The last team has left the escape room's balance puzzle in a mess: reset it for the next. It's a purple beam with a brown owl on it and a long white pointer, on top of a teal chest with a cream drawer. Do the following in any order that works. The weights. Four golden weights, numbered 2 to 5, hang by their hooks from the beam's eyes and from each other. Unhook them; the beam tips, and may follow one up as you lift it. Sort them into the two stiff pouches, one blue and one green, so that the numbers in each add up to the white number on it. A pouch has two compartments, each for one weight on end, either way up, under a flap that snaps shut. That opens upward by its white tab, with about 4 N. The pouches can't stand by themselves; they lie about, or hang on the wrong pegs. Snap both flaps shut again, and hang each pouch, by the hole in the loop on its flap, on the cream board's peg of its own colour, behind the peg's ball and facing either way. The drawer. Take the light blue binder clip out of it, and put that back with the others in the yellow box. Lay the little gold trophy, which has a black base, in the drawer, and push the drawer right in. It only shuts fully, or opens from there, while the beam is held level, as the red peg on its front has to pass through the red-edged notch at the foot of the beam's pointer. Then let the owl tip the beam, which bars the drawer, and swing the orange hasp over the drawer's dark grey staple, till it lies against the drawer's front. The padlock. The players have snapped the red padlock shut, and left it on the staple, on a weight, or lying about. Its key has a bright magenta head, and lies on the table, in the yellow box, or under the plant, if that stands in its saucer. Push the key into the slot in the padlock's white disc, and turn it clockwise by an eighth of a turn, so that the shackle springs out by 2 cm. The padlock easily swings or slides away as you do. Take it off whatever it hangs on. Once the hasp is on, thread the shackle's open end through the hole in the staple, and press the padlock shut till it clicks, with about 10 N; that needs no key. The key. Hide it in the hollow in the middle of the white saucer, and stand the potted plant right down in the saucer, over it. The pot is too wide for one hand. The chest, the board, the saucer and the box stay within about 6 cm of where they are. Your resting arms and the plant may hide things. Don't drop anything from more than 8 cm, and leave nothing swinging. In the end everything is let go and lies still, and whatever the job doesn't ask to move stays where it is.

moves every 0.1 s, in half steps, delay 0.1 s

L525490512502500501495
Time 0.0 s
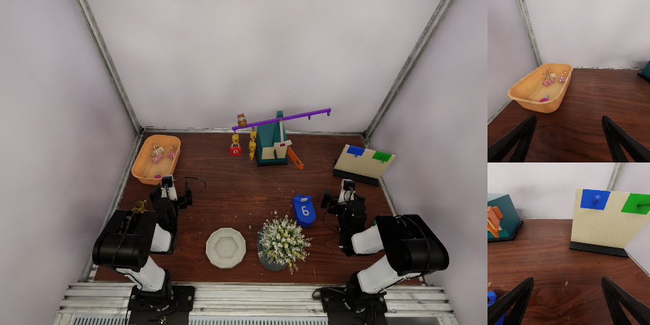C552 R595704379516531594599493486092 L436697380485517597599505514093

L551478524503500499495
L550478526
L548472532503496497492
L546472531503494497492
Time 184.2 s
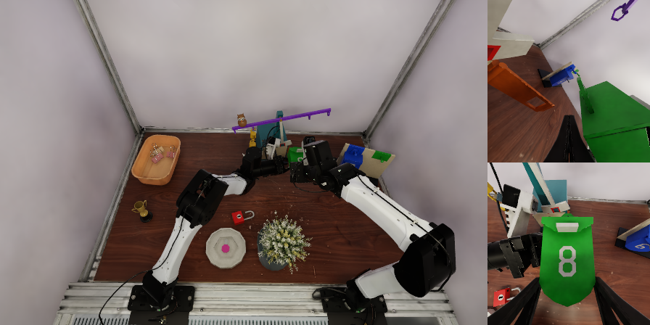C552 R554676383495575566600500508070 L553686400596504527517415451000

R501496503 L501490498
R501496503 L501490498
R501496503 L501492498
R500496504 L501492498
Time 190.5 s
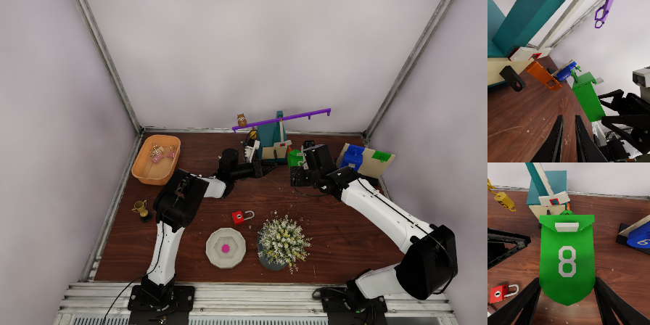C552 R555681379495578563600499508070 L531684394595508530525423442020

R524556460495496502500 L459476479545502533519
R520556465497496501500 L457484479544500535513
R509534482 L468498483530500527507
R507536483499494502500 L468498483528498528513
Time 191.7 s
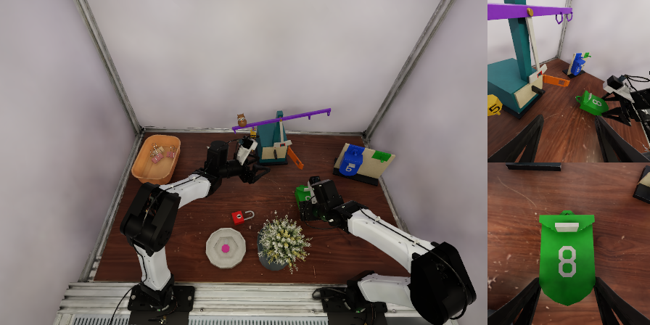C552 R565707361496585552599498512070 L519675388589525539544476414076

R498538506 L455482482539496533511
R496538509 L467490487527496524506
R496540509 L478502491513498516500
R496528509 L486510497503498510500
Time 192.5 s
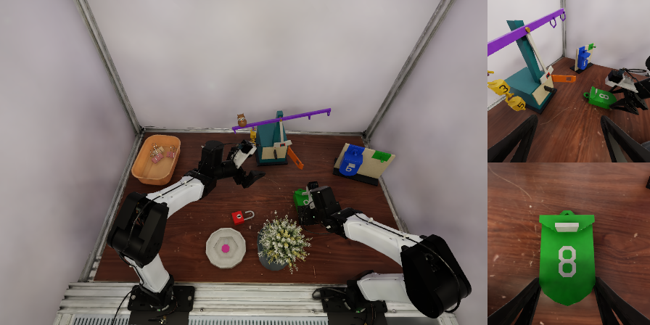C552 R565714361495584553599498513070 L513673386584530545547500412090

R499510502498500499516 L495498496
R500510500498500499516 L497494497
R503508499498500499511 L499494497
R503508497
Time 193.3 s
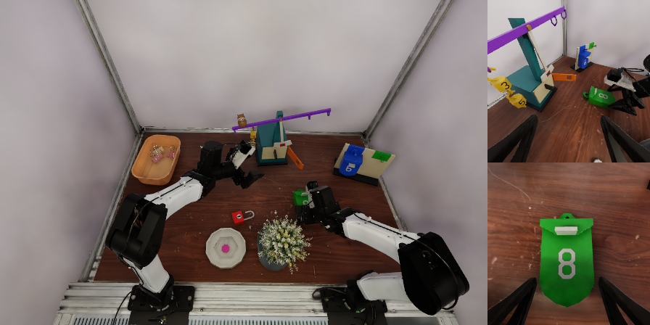C552 R565715362495584553599498513085 L513673385584531545547500412090

R500510506465500497500
R494504510460500497500
R497500503470498499500
R499506493467498497500
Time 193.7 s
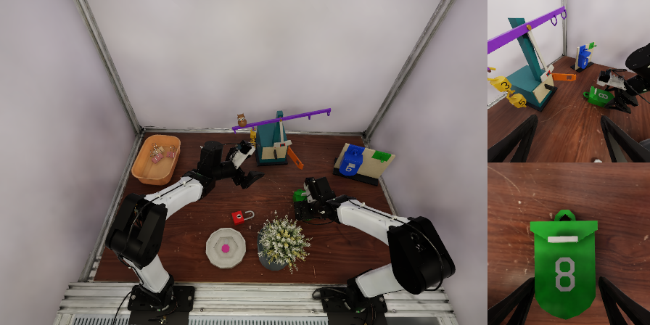C552 R565717365497591541599498512085 L513673385584531545547500412090

R501510487458498496500
R500510496454498497500
R500508496454498497500
R500504483467498497500
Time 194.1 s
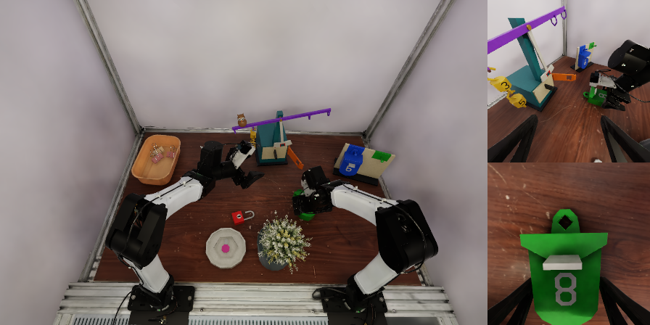C552 R564719367498597524599499512085 L513673385584531545547500412090

R501502475477498497500
R501498475486498499500
R500496483490500498500
R500494489494500500500
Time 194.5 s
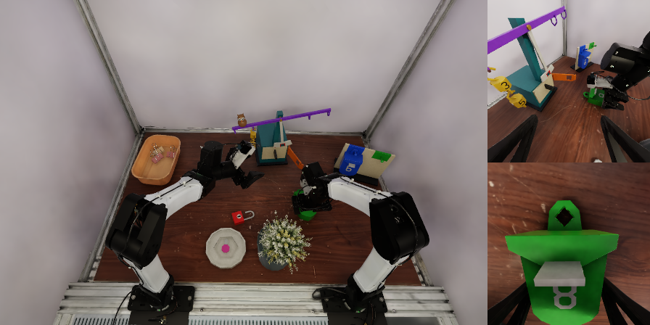C552 R564720365499599514599499512085 L513673385584531545547500412090

R499494493
R499494497
R498494499
hold
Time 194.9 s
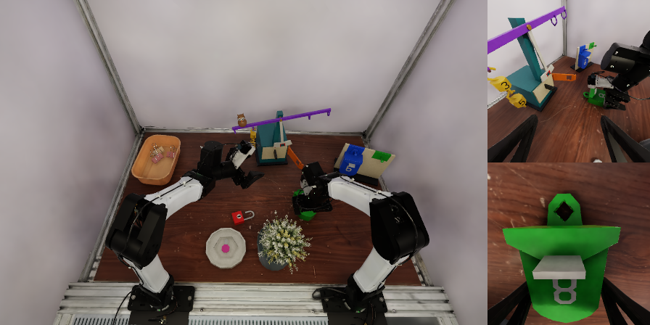C552 R565719364499599512599500513085 L513673385584531545548500412090

hold
hold
hold
hold
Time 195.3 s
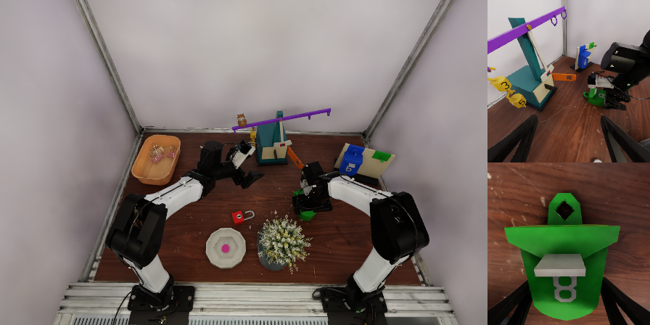C552 R565719364499599512599500513085 L513673385584531545548500412090

R497504501
R497508501
R497508501
R499508502
R500508500500500500491
R500508500500500500491
R501508498498500499482
R501506498498500499482
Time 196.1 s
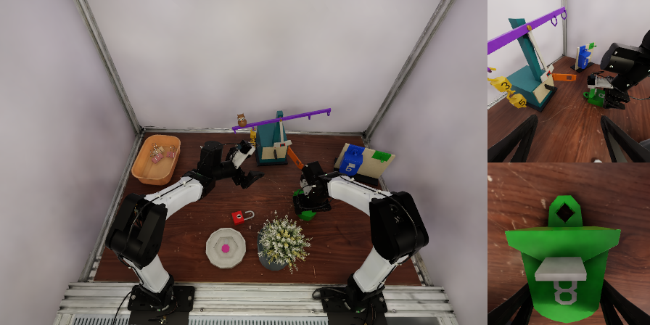C552 R564719365499599512599500513074 L513673385584531545548500412090

R501504496498500499482
R501504496498500499482
R501504496498500499491
R501504496498500499491
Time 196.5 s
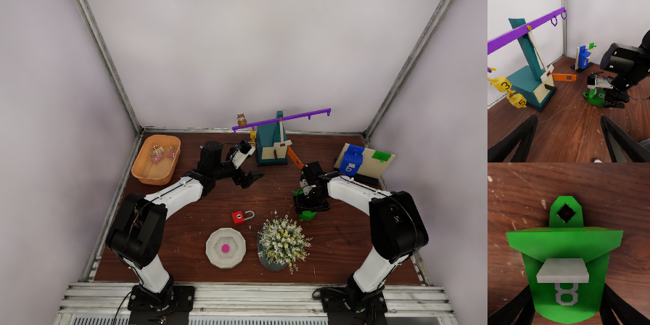C552 R564720365499599512599500513070 L513673385584531545548500412090

R501490496498500499491
R501474496
R501460498
R499444502
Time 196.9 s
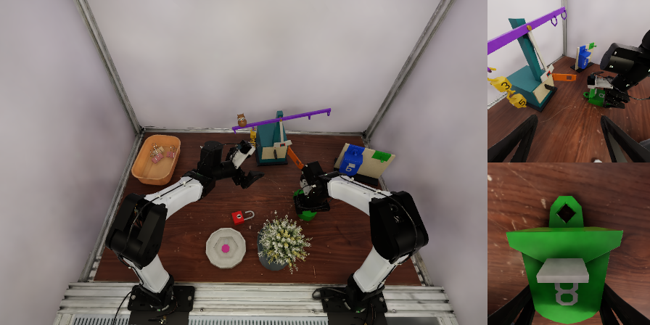C552 R564719364499599511599500513070 L513673385584531545548500412090

R498450506
R499460504
R500470500
R499470502506500500490
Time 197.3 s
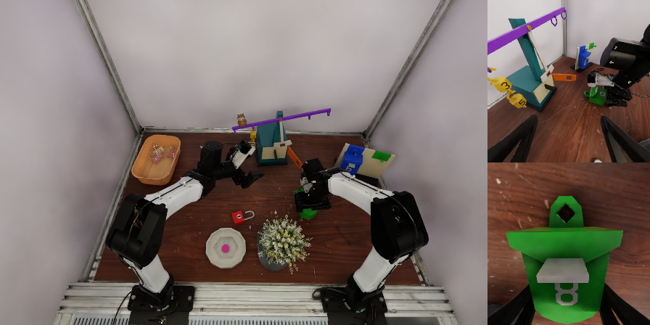C552 R564716364500600509599499513070 L513673385584531545548500412090

R499472508508500501490
R498478510508500501490
R497490507
hold
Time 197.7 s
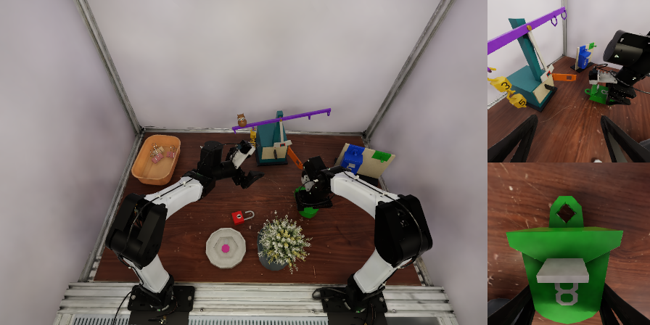C552 R564712364498599512599500513070 L513673385584531545548500412090

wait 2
R494490504511496504490
R490478509520492508490
R485466511533488513490
R482462512538484517490
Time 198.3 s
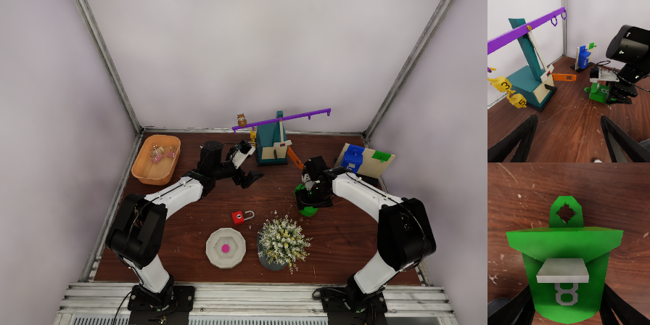C552 R564709365496598520599502513070 L513673385584531545548500412090

R477464515542480519490
R472462521544480520490
R471462525546478520490
R467458528548478519490
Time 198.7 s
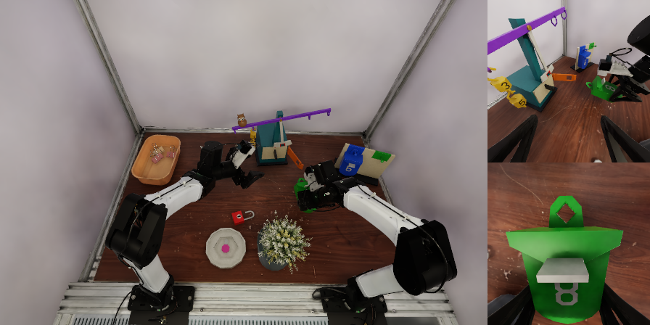C552 R562704366487592536598506520070 L513673385584531545548500412090

R467454530550478520490
R466450532552478521490
R465446533552476521490
R465444533554476521490
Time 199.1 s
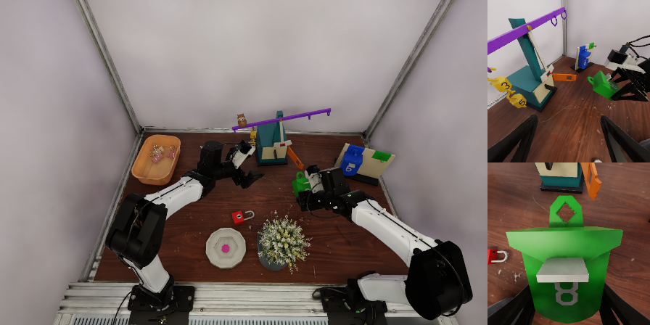C552 R559698367476581553595509529070 L513673385584531545548500412090

R465440533554476521490
R468438532556478522490
R468432532558478523490 L510496491491502494500
R470428533559478524490 L517492483480504490500
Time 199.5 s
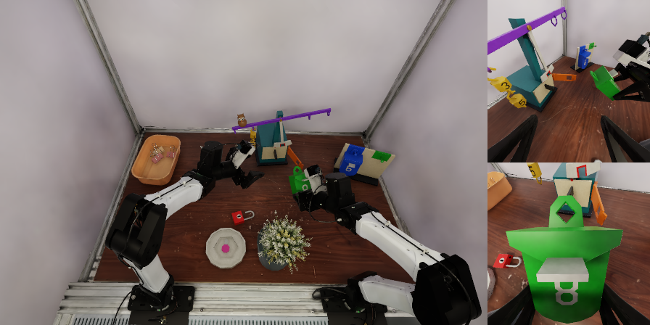C552 R555693370464566565591511540070 L513673385584531545548500412090

R470424531559478524490 L540478469470502484500
R469418529562478523490 L559466459462500481500
R476430523549482517490 L553466465472500484500
R477432519547484517490 L556452473483490489500
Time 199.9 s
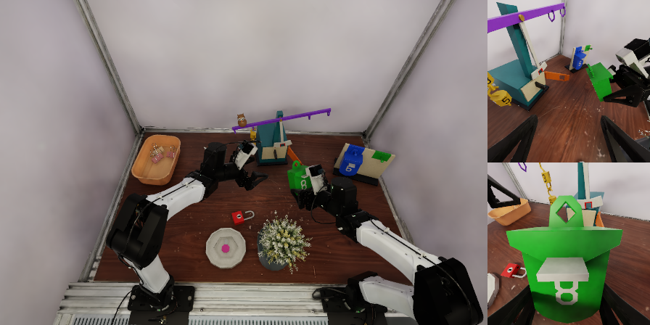C552 R552687373453548574587510549070 L518673381586531540546484413090

R483436517543484515490 L552444482491482494500
R484448513540486512490 L555436485494478498500
R487458512535488510490 L548436487499480497500
R486464509531488508490 L534444496501478498500
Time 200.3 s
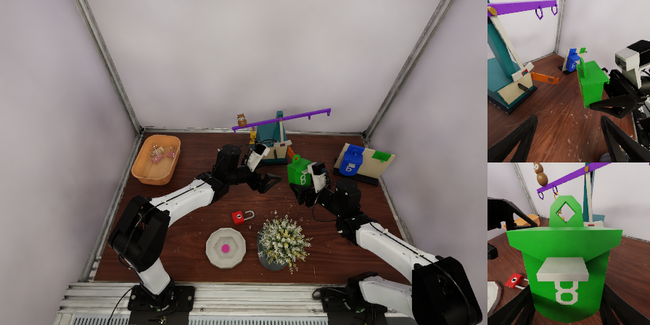C552 R550680375446532578583508554070 L527669376586532540549477416090

R489468506527490507490 L523456501500478500500
R491472505526490506490 L522458498500480500500
R494476504524492505490 L520458497502484501500
R497482503519494506490 L517460500502486501500
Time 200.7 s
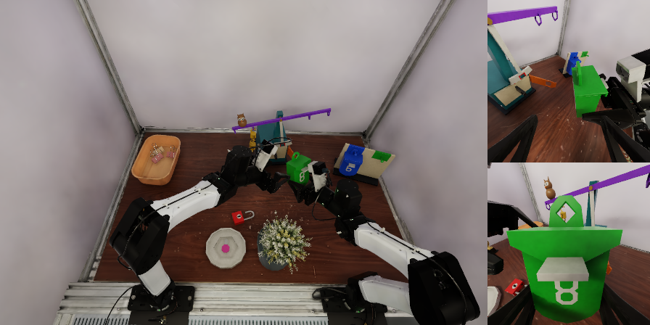C552 R548677376442524578581506558070 L532666375582534546555476420090

R497484503517494505490 L515462500503488499500
R497484501517494505490 L513462499503488499500
R497486501517494505490 L516466498503490499500
R497488501516494504490 L516466498503492499500
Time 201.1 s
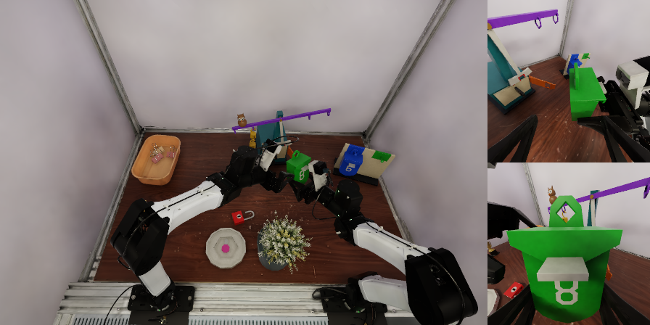C552 R547675377440518578580504560070 L535664374580535549558475423090

R498490499514496503490 L511468500504492500500
R500492500512498503490 L506474500504494500500
R500494500510498502490 L504478501
R501498498508498501490 L504478500
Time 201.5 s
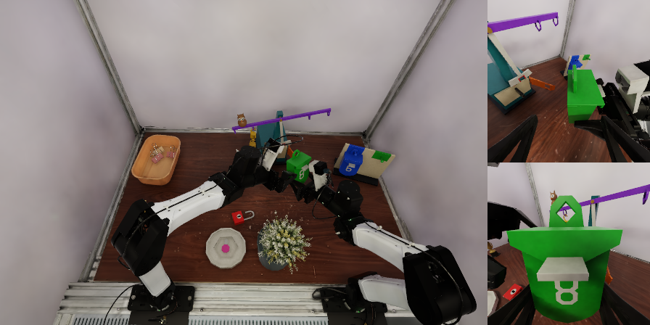C552 R547674377440516578579503561070 L536662374579535551560476424090

R501500498506498500490 L504478500
R501498498506498500490 L504476500
R500494500506498500490 L504478500
R499492502506498500490 L503482499
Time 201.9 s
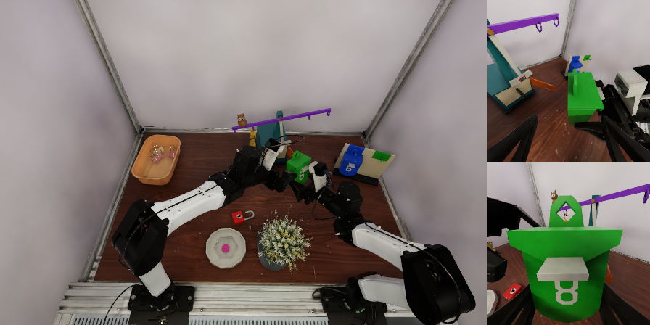C552 R547674377439515578579503561070 L536661374578534552561476424090

R500494500 L501490498
L499494497
L498494499
L500492500
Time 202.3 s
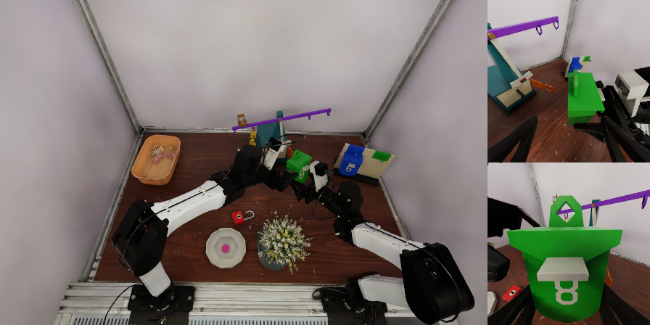C552 R547673377438513578579502562070 L536661374578534552561477424090

L500492500
L500494500
L500496500
hold
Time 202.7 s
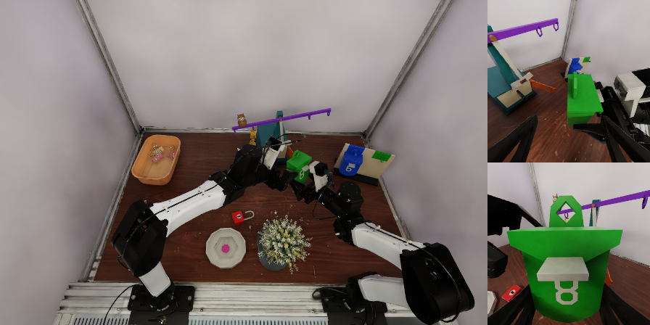C552 R547673377438513578579502562070 L536660374578534553561477424090

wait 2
L514514508
L528526516499498502500
L539534522
L546546529499496504500
L538540530499496504500
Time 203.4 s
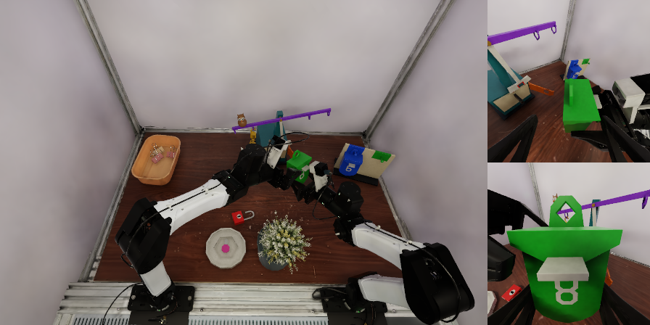C552 R547673377438513578579502562070 L540660375578533553561477424090

L529524531
L517498526
R496498499 L511484526
R493498497 L506478524
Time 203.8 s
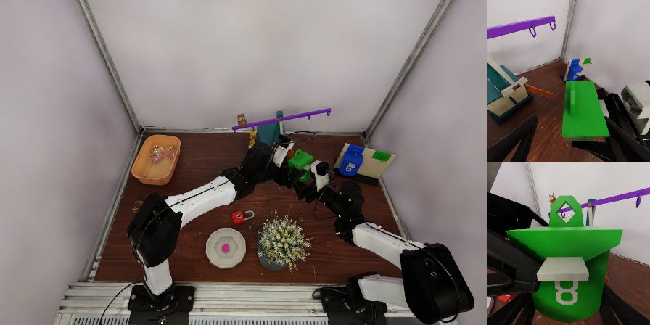C552 R549674378440513579580502560070 L544660378578533553561477424090

R493498497 L503486520
R494498498 L501516513493498508500
L500536511492498510500
L500546511490498509500
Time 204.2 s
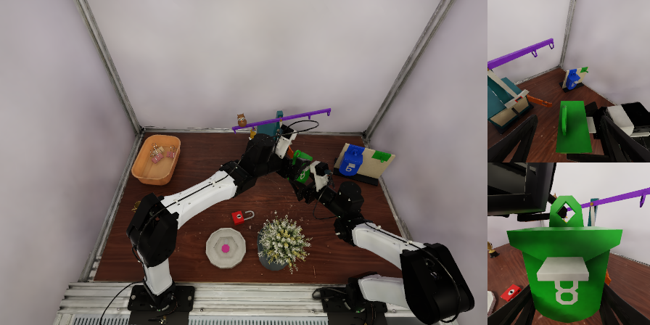C552 R548674377439513578579502561070 L545651379579529554560478423090

L500546511492498510500
L498526521493498508500
L494506530493498506500
L487494538496498505500
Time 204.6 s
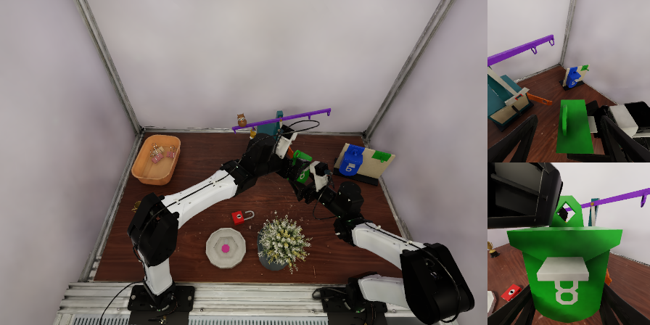C552 R548674377439513578579502561070 L545652380578531554561478424090

L478488539496498505500
L477500536495502507500
L477512536493504506500
L477524536493504508500
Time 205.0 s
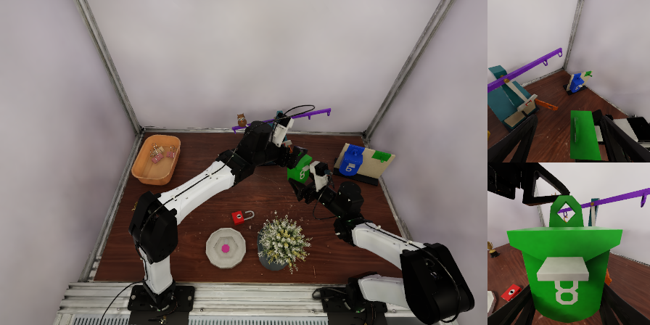C552 R548674377439513578579502561070 L541645386577530556563477426090

L474530537493504508500
L472534543495506507500
L470536544496506505500
L478536534498506506500
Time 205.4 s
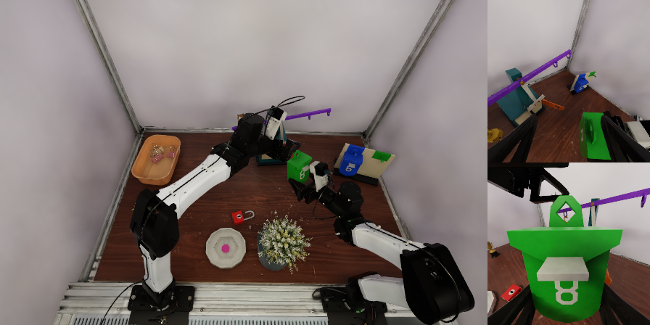C552 R547674377439513578579502561070 L536645392576532556564477426090

L492530520498506506500
L504524506499506504500
L501514492499506504500
L494512483499504504500
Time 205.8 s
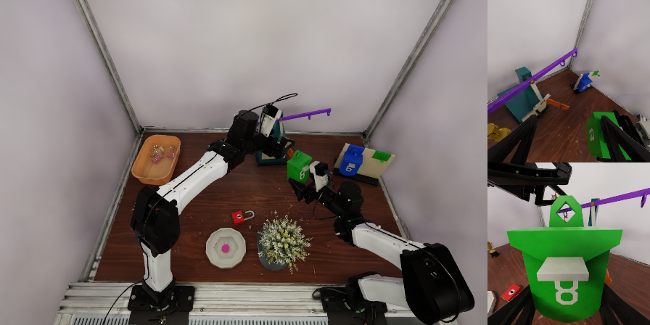C552 R547674377439513578579502561070 L534647395576533556564477426090

L490510477
L486506471
L485502473
L484498474
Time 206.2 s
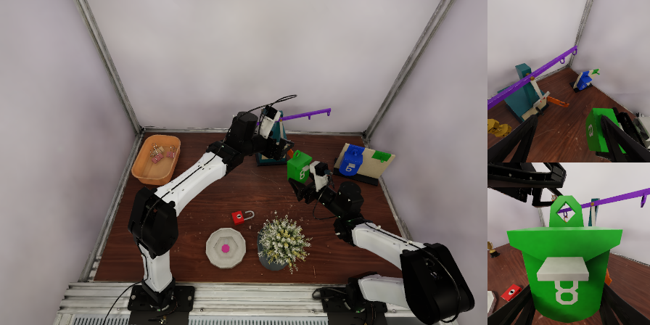C552 R547674377439513578579502561070 L532647393576534555564477427090

L485502477
L487506478
L489510478
L492510482
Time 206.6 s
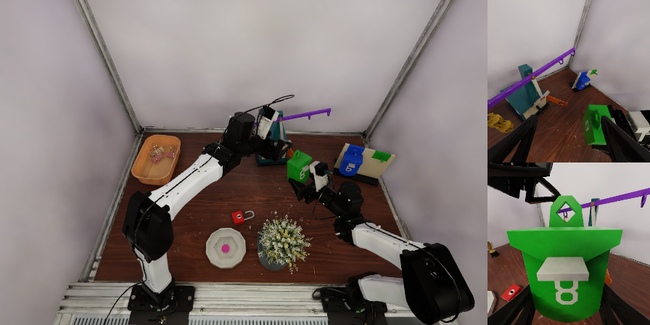C552 R547674377439513578579502561070 L531645391576533555564477426090

L493512486
L496514488
L496514490
L496514490
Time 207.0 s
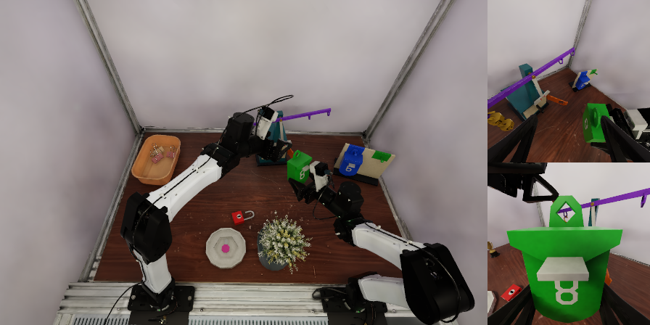C552 R547674377439513578579502561070 L530645390576533555564477426090

L497512490
L497510492
L500504494
L501502496
